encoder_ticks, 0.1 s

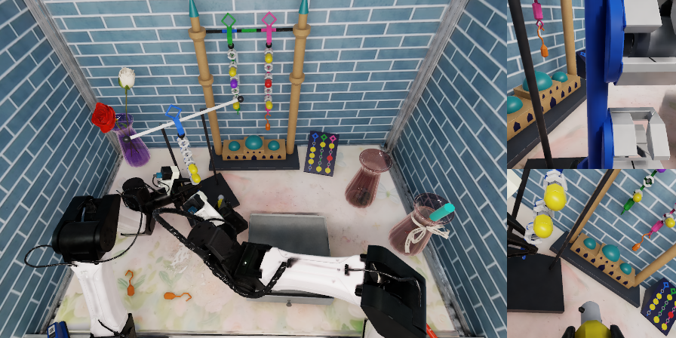R joints 69 99 69 4 58 -11, 297 63 253, 96 14 -23, 25 -81 52, 22. L joints 3 121 51 69 64 2, 452 175 144, 47 -88 -1, -88 -47 -1, 20. Camera -89 -39 847, 65 3 -76, 1 -100 -3
2830,3172,2835,2097,2703,1923,22,2083,3428,2632,2831,2781,2067,20

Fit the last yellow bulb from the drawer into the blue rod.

2803,3150,2795,2354,2608,1659,11,2083,3428,2632,2831,2781,2067,8
